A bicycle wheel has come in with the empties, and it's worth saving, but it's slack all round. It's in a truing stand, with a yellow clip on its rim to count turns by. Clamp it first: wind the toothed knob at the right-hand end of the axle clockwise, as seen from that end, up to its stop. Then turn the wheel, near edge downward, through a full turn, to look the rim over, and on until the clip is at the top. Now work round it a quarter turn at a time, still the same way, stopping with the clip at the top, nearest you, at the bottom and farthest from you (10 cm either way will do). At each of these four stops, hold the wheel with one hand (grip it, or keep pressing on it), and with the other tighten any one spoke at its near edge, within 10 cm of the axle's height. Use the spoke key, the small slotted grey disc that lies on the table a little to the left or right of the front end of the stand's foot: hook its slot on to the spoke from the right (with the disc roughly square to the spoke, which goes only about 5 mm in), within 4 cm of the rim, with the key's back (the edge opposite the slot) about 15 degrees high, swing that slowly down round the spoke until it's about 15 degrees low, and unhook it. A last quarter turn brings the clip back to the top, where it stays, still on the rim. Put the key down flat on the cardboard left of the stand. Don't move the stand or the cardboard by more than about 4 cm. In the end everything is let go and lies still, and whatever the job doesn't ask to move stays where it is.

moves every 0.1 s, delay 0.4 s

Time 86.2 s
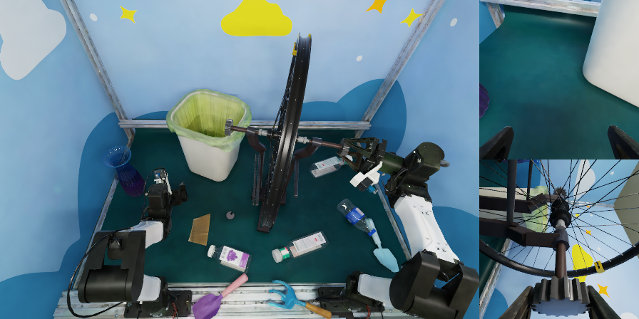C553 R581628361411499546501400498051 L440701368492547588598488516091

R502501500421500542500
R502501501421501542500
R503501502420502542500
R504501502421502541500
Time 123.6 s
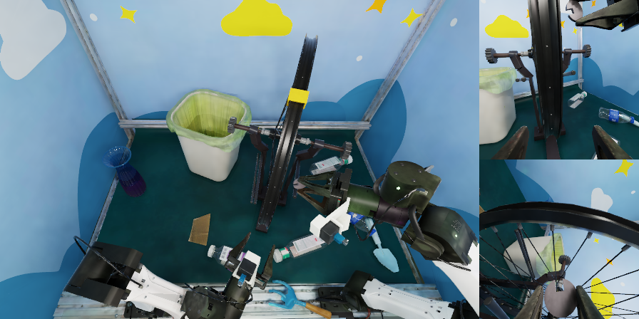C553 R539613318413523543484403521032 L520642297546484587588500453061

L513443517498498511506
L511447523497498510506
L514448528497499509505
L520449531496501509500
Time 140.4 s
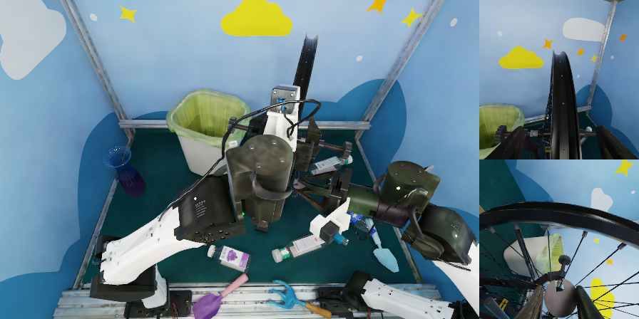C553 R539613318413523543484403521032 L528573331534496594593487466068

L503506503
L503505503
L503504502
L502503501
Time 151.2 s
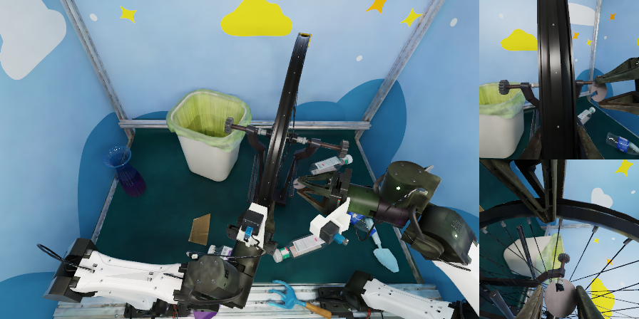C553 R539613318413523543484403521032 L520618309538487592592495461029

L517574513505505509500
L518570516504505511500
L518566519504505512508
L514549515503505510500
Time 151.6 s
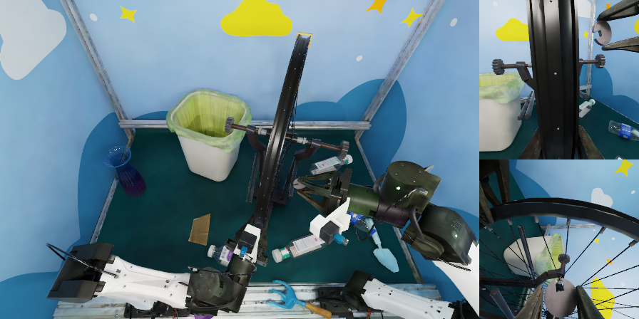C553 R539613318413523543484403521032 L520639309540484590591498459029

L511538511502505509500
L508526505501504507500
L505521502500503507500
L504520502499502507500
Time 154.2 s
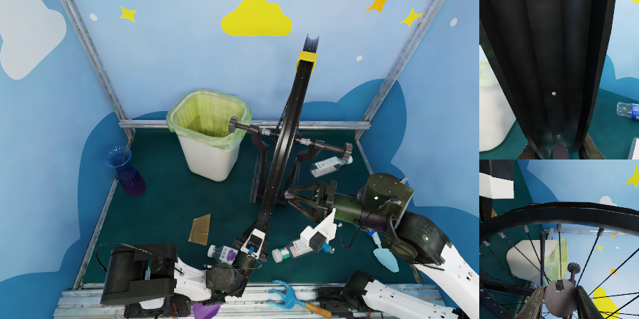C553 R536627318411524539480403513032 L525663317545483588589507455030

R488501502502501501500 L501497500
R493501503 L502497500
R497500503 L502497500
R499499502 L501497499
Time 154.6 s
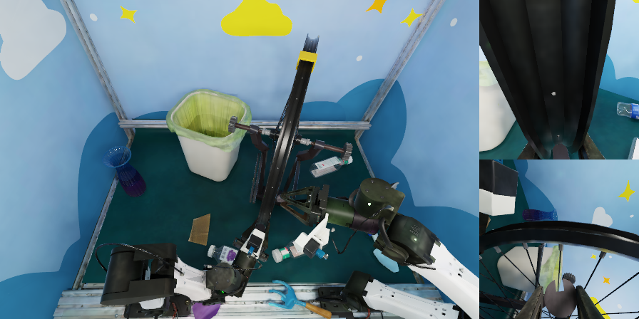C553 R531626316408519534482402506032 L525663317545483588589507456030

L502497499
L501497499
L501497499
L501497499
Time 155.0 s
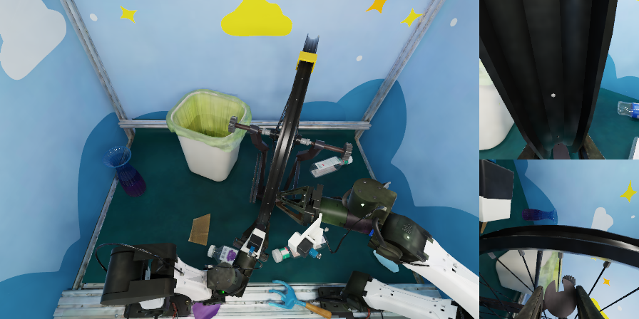C553 R529627316408519535481402505032 L525663318545484588590507456030

L501497499
L501497499
L501497499
L501497499
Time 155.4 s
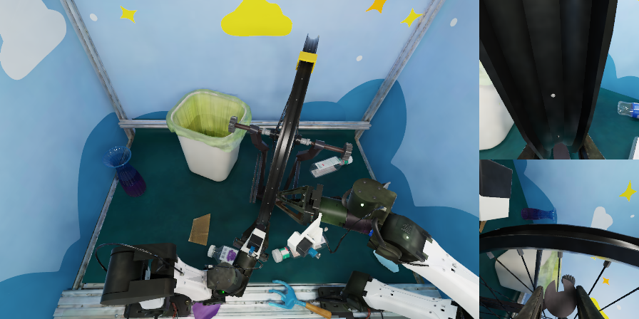C553 R528627317409519536482402505032 L525663318545484588590507456030

L501497499
R499500499 L501497499
R497500498 L501497499
R496501498 L501497499
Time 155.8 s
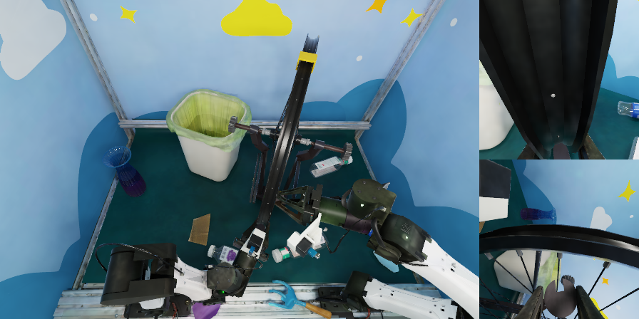C553 R528627317408518536482402505032 L525663318545484588590507456030

R495502498 L501497499
R494502500 L501497499
R494503501 L501497499
R493502502 L501497499
R494503503 L501497499
R495502502 L501497500
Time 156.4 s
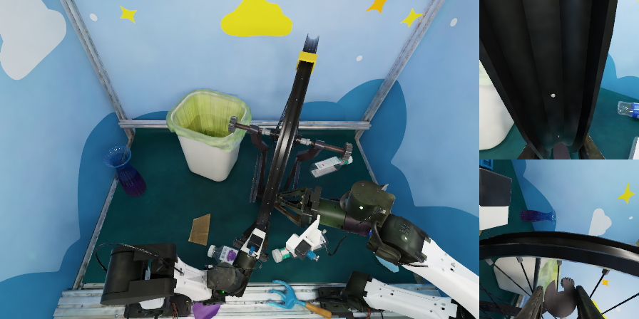C553 R527627315408518535482402504032 L525663318545484588590507456030

R496502502 L501497500
R497501502 L501498499
R498502502 L501498500
R499502502 L501497500
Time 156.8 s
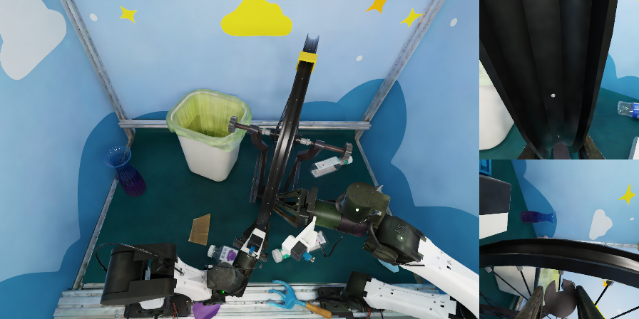C553 R525628315408518535482402505032 L525663318545484588590507456030

R499502502 L501498500
R498502502 L501498499
R499502502 L501498499
R499502502 L501498500
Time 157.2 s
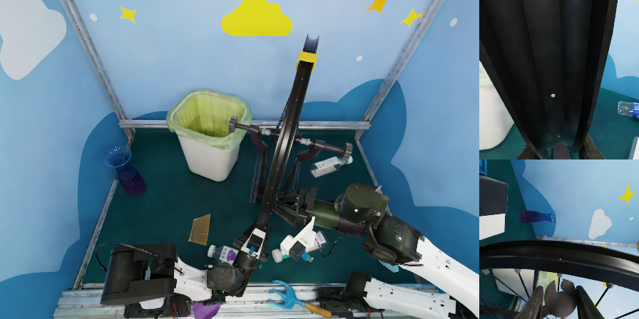C553 R525628315408518535483402504032 L525663318545484588590507456030

R499501501 L501498499
L501498499
L501498500
R500498501501501503500 L501498500
R500495501501501505500 L501498499
R500493502501501509500 L501498499
R499491502501501512500 L501498500
R500491502501501515500 L501498500
R501491502502501516500 L501498499
R502490502502501516500 L501498499
R502489501502501516500 L501498500
R502489500502501516500 L501498500
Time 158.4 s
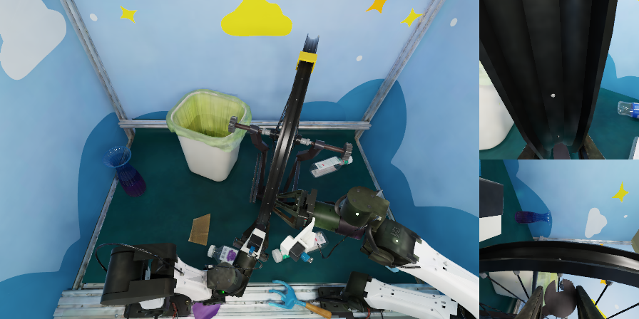C553 R525628315407512536489401504032 L525663318545484588590507456030

R502489500502501516500 L501498499
R503489501502501516500 L501498499
R503488501502502516500 L501498500
R504488501502502516500 L501498500
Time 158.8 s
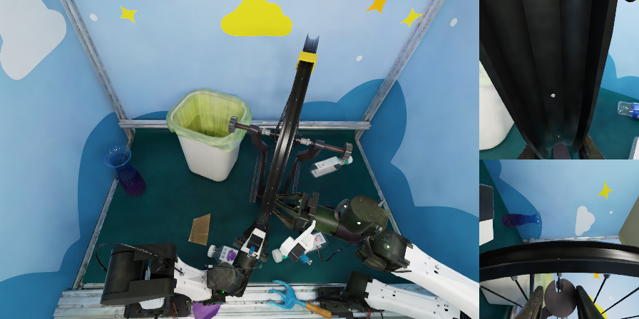C553 R525628315407499537503400504032 L525663318545484588590507456030

R504488500502502516500 L501498499
R504487500502501516500 L501498499
R505487500503501517500 L501498499
R505487500503501517500 L501498500
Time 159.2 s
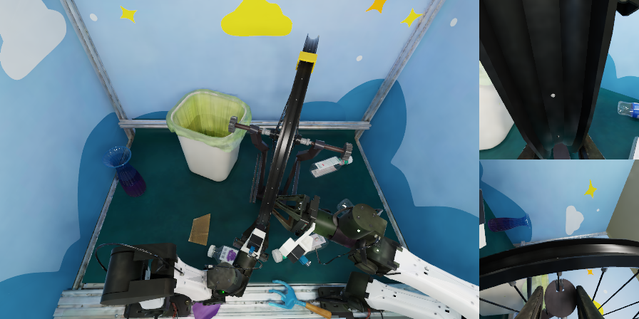C553 R525628315408487537516401503032 L525663318544484588590507456030

R505487499503501517500 L501498500
R504490500502501515500 L501498499
R503492500501501514500 L501497499
R501497500500501509500 L501498500
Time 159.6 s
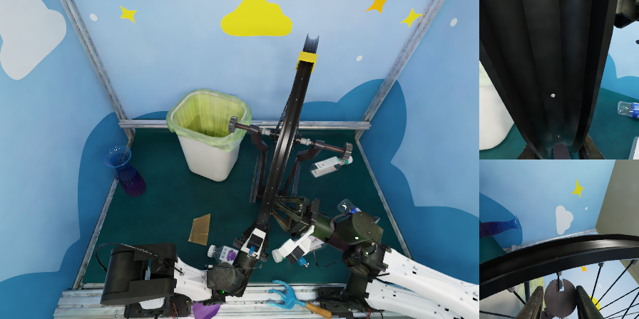C553 R525629315410475537528404503032 L525663318544484588590507456030

R500501501499500505500 L501498500
L501498499
R499502501 L501498499
R498503502 L501498500
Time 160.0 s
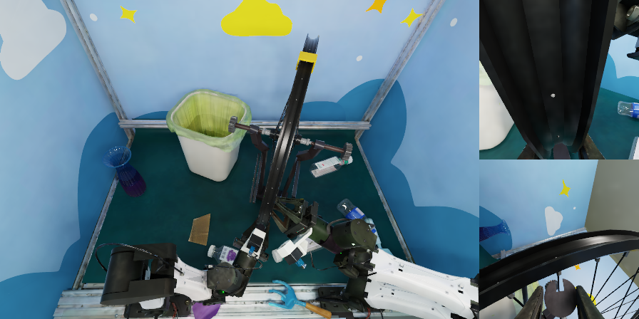C553 R525629315414464537540408502032 L525663318544484588590507456030

R498504502 L501498500
R498503502 L501498500
R498503502 L501498500
R498504502 L501498499
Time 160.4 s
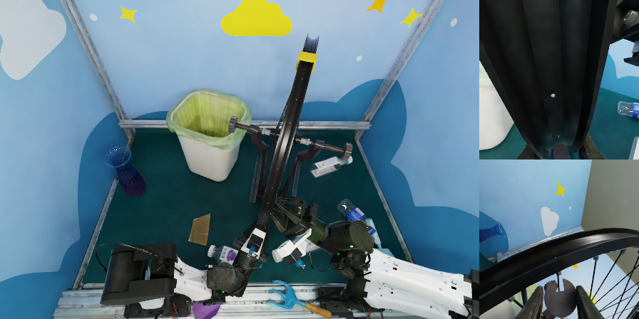C553 R525629315416461537543410502032 L525663318544484588590507456030

R498504502 L501498499
R502504502499501497500 L501498500
R506505502499501496500 L501498500
R517506502499500491500 L501498499
R527506501499500485500 L501498500
R529498500496499478500 L501498500
R522492497493497471500 L501498499
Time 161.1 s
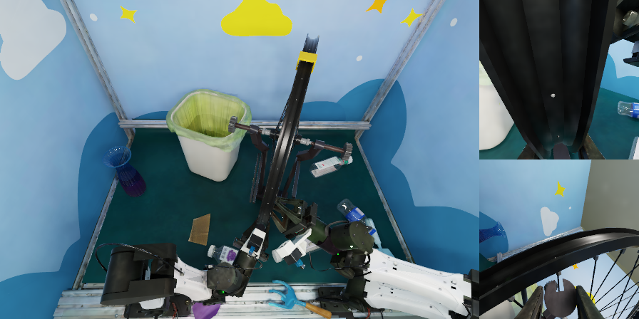C553 R525629315416461537543410502032 L525663318544484588590507456030

R510483497488497467500 L498504499500502503532
R504485497483498464500 L495510498500503506532
R500495499478499462500 L487509495498500505518
R502501501476501461500 L478509494496495503500
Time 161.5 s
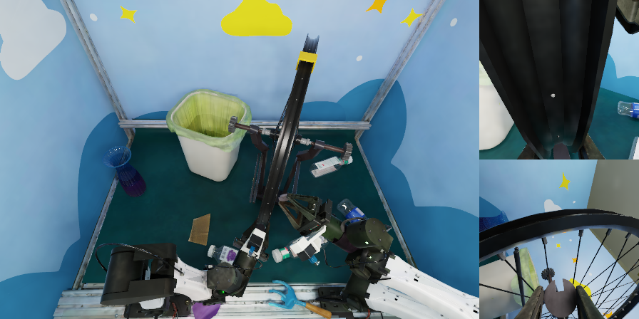C553 R534626317414469541534406500032 L525663318544484588590508456030

R505511498479501466500 L470500481495492501500
R509515495483501472500 L462491472494488500500
R510525494487501479500 L461475464493489500500
R511520491492500487500 L462464464492489500500
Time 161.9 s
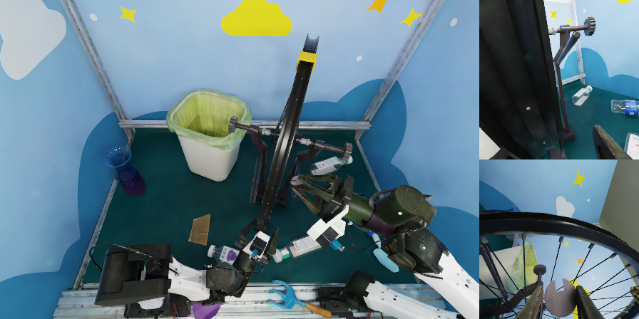C553 R536608318410494543511401509032 L527661315552482584585514450061

R510514491496499492500 L470451478491488500500
R508506492499499495500 L479445489490487501500
R506501492500499497500 L487444503489488503500
R506498492 L494447508490490506500
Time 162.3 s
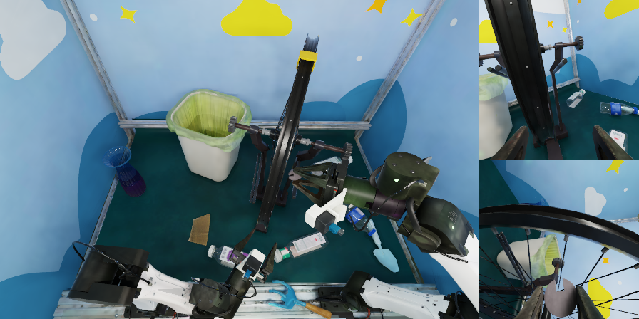C553 R536609320413522544488404524032 L523651300555481582584512447061

R505496493 L500453513490492508500
R504496495 L506460516490492509500
R502497496 L511471521490493511500
L513478526490493511500
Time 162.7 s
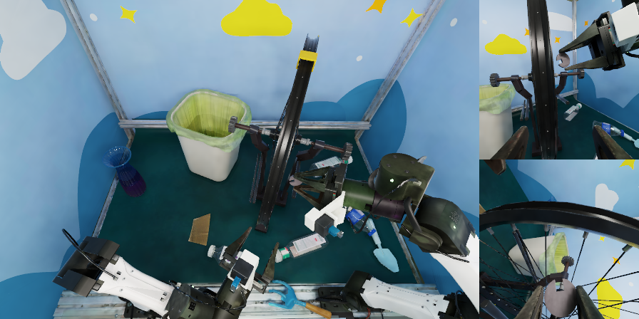C553 R537612319414528543483405527032 L519623294550479584586499449061

L516479531490493510506
L520478533490494509506
L523477541489494507505
L523477548489494506500
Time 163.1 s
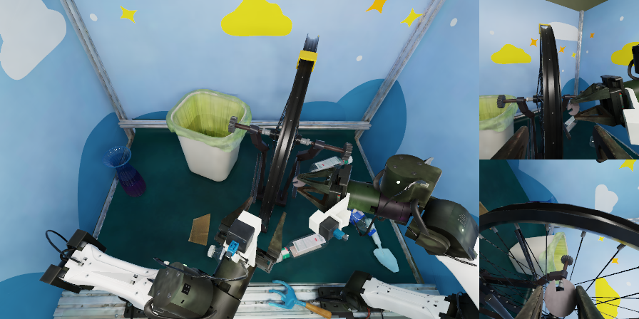C553 R538611318414528543482405526032 L518597298547483587587493451061

L523492551489494505500
L524508550490495506500
L525525545490496507500
L524528542491496506500
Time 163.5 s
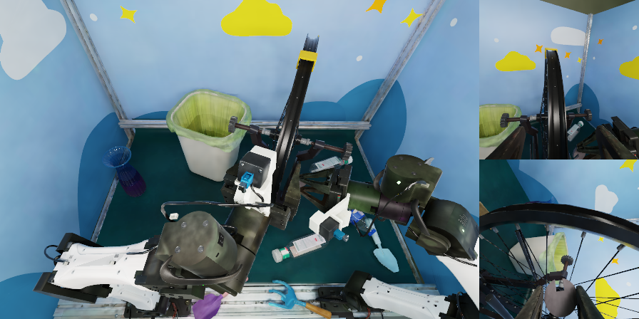C553 R538611318414528543482405526032 L520575310543488589589489456068

L518527532491496504500
L511522525492495501500
L504518516493494499500
L500516513494493498500
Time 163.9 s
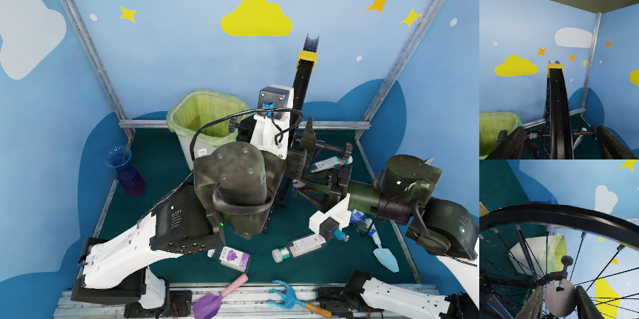C553 R538611318414528543482405526032 L526568325541492591590490458068

L498515512495492497500
L497514512495491497500
L497514513495491497500
L496514513495490497500
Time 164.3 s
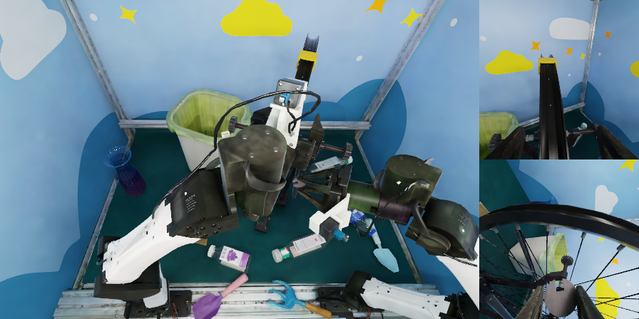C553 R538611318414528543482405526032 L530571330545497589589493455068

L497513512496491498500
L498511509497492499500
L497507506498494499500
L496502504499496498500
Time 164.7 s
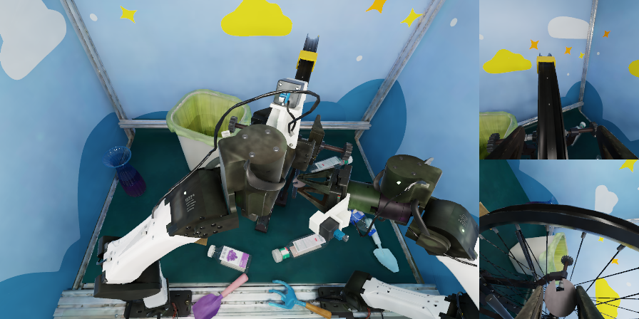C553 R538611318414528543482405526032 L530571330545497589589492455068

L495499502500497498500
L496497500
L497495499
L497494498
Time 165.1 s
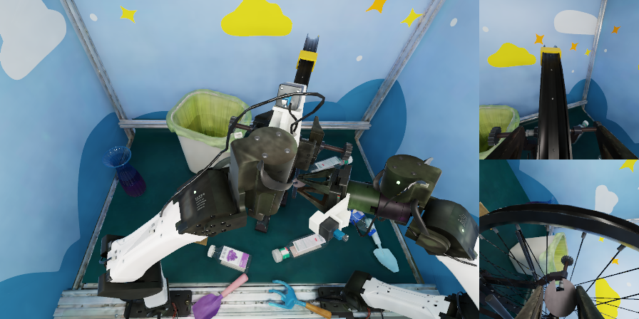C553 R538611318414528543482405526032 L530575332540500592591490460068

L498495498
L498495498
L498496498
L498497498
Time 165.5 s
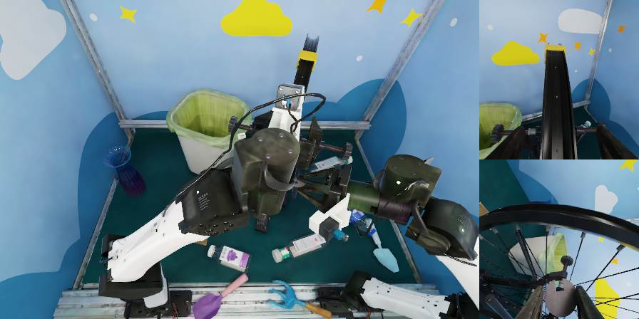C553 R538611318414528543482405526032 L530576333538501593592489463068

L498497498
L498497498
L498497499
L497497499
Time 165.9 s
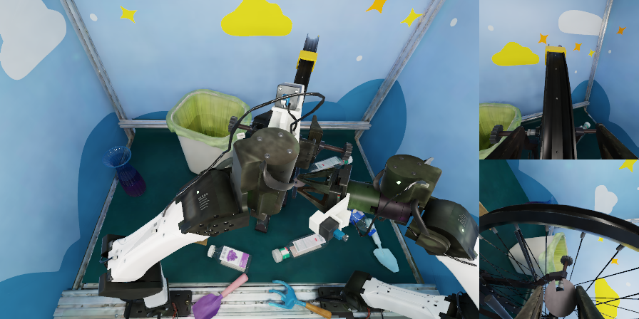C553 R538611318414528543482405526032 L530575333537500593592488463068

L497497499
L497498499
L498498499
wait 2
L502502501
L502503501
L502503501
L501504499499500501470
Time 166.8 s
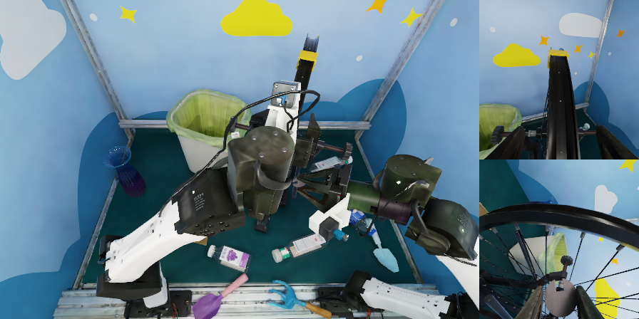C553 R538611318414528543482405526032 L529574333537499593592488463068

L501504497499500502470
L501504497499500502472
L501504498499500501487
L501503499499500501493
L500503500
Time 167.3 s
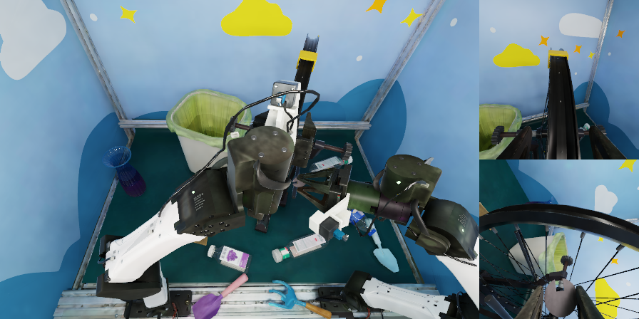C553 R538611318414528543482405526032 L529574333537499593592488463047

L500503500
L500503500
L498502499500499499500
L497500497501499498500
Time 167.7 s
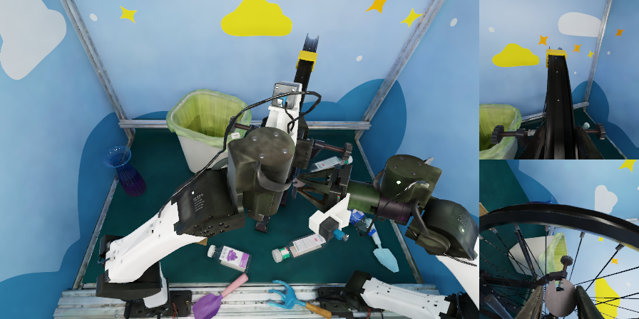C553 R538611318414528543482405526032 L529574332538499592592488462029

L493502491503498496500
L489504485504497494500
L485513476505497493500
L482520471506497492500
L481529468506498492500
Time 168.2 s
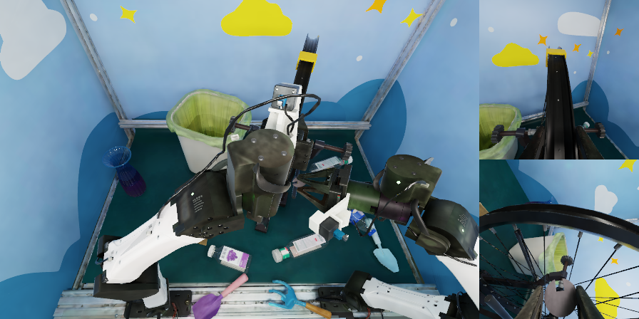C553 R538611318414528543482405526032 L529574331538499592592489462029

L480535468506498492500
L483540471505499492500
L486544473505501492500
L490548477505502493500
